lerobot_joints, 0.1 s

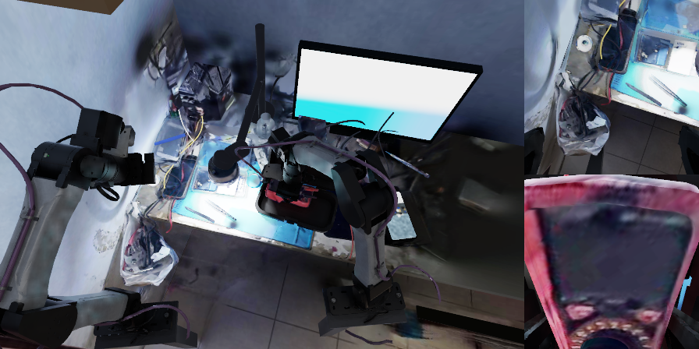R joints 26 115 82 -56 0 -40, 335 -148 61, 1 0 -100, 91 -41 1, 63. L joints -16 75 92 -79 -7 -15, 277 249 320, 48 -2 -88, 0 -100 2, 90. Camera -136 -35 937, 53 -3 -85, -8 -100 -2
{"right_j1.pos": 25.8, "right_j2.pos": 115.3, "right_j3.pos": 81.5, "right_j4.pos": -55.7, "right_j5.pos": 0.0, "right_j6.pos": -40.4, "right_grip.pos": 70, "left_j1.pos": -16.3, "left_j2.pos": 75.5, "left_j3.pos": 91.8, "left_j4.pos": -78.8, "left_j5.pos": -6.7, "left_j6.pos": -15.0, "left_grip.pos": 100}

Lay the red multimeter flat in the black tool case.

{"right_j1.pos": 25.8, "right_j2.pos": 117.9, "right_j3.pos": 80.2, "right_j4.pos": -53.0, "right_j5.pos": 0.0, "right_j6.pos": -40.3, "right_grip.pos": 49, "left_j1.pos": -16.3, "left_j2.pos": 75.5, "left_j3.pos": 91.8, "left_j4.pos": -78.8, "left_j5.pos": -6.7, "left_j6.pos": -15.0, "left_grip.pos": 100}
